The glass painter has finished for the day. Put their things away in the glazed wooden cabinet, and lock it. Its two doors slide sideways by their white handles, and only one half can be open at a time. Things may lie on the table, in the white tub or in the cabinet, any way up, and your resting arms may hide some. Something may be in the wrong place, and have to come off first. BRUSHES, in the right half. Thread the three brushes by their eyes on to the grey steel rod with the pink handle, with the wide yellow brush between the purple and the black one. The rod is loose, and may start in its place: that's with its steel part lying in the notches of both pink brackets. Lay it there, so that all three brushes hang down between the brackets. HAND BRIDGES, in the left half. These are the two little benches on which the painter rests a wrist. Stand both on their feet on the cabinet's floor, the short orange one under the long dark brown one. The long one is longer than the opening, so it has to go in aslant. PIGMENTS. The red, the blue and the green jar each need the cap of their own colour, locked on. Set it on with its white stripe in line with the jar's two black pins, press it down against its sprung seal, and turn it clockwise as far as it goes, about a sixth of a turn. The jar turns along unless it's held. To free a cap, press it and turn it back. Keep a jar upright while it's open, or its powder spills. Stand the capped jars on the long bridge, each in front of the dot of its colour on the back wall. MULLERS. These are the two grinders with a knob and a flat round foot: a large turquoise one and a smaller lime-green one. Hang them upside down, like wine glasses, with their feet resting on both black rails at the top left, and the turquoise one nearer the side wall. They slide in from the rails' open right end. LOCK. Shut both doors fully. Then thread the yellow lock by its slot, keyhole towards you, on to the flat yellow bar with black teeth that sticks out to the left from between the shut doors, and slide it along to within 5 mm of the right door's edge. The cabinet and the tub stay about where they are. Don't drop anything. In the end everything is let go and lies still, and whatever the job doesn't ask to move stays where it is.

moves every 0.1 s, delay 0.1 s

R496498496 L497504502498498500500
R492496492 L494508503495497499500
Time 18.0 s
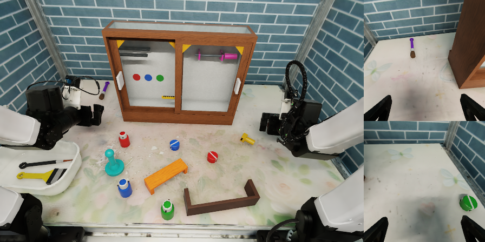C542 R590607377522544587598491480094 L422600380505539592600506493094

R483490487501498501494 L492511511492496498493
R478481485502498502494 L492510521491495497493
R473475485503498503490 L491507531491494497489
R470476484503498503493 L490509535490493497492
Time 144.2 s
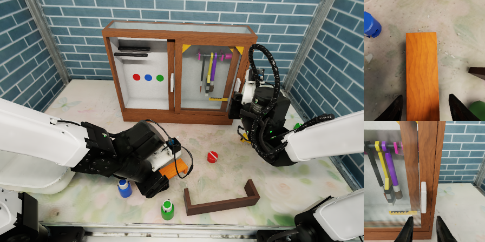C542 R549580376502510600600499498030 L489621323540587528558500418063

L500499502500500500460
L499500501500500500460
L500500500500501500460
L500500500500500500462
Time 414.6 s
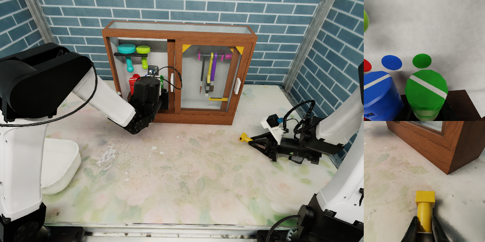C542 R566624365423539551556502583019 L482597403511521597599498489034

hold
hold
R500495500 L500500500500500500514
R499492500
R498486500500501500490
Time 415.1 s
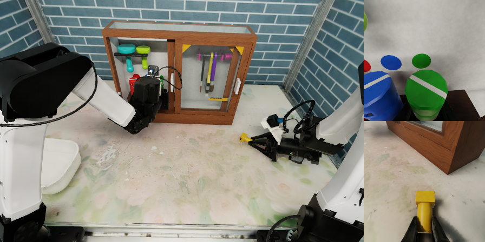C542 R566624365423539551556502583019 L482597403512521597599498489040

R498480500500502500490 L499500500500500501492
R494474499499506499490 L499500500500500501492
R490474496497509500490
R485476494495513500490 L499496497500499500500
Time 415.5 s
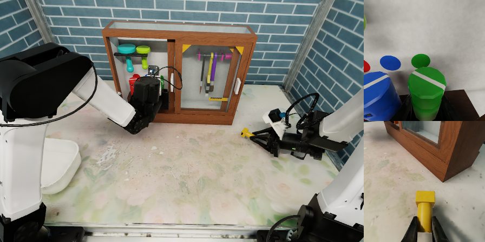C542 R565618365425539554558499582019 L482597403512521597599498488039

R486476498495518500490 L499491494501499499500
R485476500495523499490 L498490487
R486474502495527498490 L498489481
R487472505496530498490 L494486470
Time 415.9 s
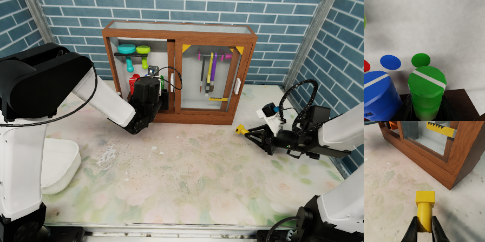C542 R557610362433543560567501574019 L482598403512522597599498488039

R490472507496532499490 L495480462502499498500
R494476506495533499490 L492478457502499498500
R497481505494534500490 L487478457
R503489503494531500490 L481475460502498498505
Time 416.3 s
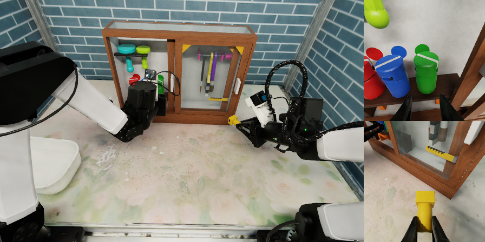C542 R548600361447546572580499560019 L480596392513523597599500487039

R508493504495527500490 L477471463502497498505
R511492507497523500490 L479471467502497498500
R510488509500519500490 L482472467501497499505
R507482510503515500490 L483476465500497501505
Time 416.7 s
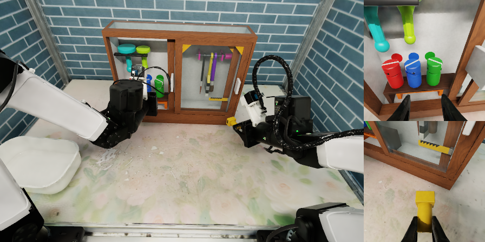C542 R547601359463554576590501543019 L474585382512518598599498488044

R506480511505512501490 L485482468499497502500
R506480511506509502490 L497486473499496503500
R505481511506507502490 L509491478500495503500
R504481511507506502490 L524501486500494504509
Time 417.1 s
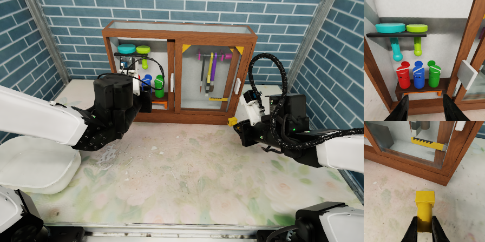C542 R547601359469556577593501537019 L472576375511514598599497489048

R502480511507505502490 L530500495502493502509
R502480511508504502490 L530503502502492502505
R501481510507503502490 L517503501502493501500
R500485507506502502490 L512500501503494500500
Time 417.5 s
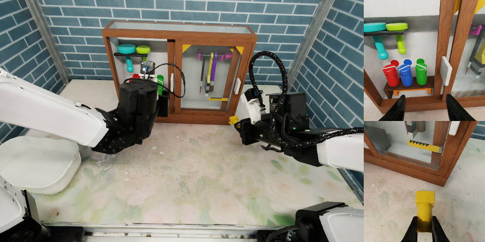C542 R548599360471555578594500534019 L484577373508514599600501492056

R500490505505501502490 L511499502503495499500
R499494503503500501490 L515500502502496500500
R499498501 L515502501502497500500
L511501500501497500500
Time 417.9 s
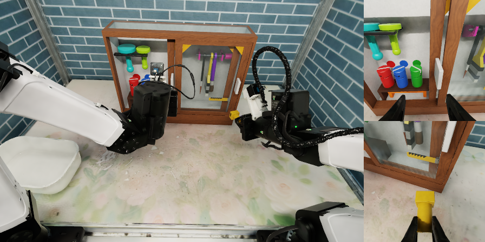C542 R548596362472551581594500533019 L488578375505511599600500495056

L508502499
R500502499 L507502498
R500502499 L508502498
R500502499 L509503498501498501500
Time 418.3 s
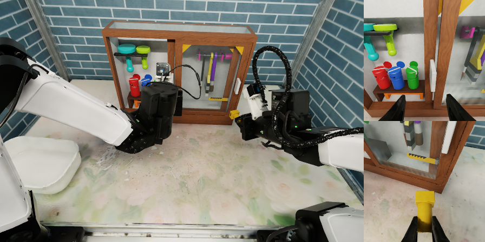C542 R548595362472550582594500533019 L491578376503510599600499497056

R501502499 L509504498
R501502499 L506504497
R501502500 L503502497
R500502499 L502500496
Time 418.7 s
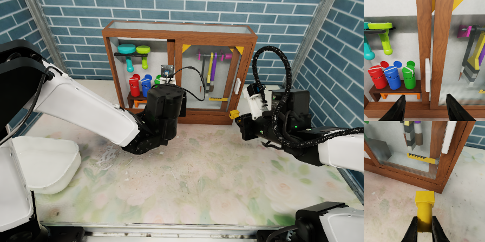C542 R548595362472550582594500533019 L493579376502509600600499498056

R500502499 L502500496
R500502499 L502501496
R501502500 L502502496
R501502500 L501502497
